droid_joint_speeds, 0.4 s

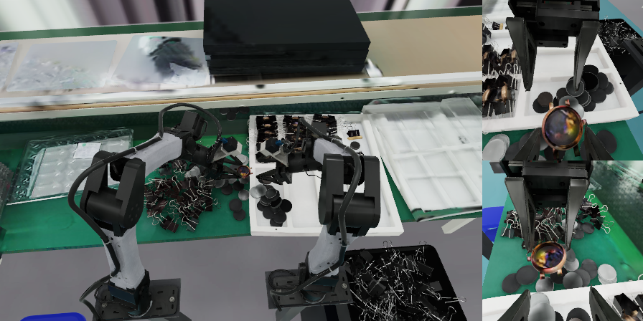R joints -9 100 59 -42 -64 -84, 326 -125 131, 19 89 -43, 98 -19 3, 54. L joints -22 112 77 -36 59 67, 325 -56 134, -16 -86 -49, -98 17 2, 40. Camera -143 -45 877, 56 -3 -83, -7 -100 -2

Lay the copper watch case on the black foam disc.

[0.00, -0.01, -0.02, 0.05, -0.01, 0.02, 0.42, 0.00, 0.00, 0.00, 0.00, 0.00, 0.00, 0.62]
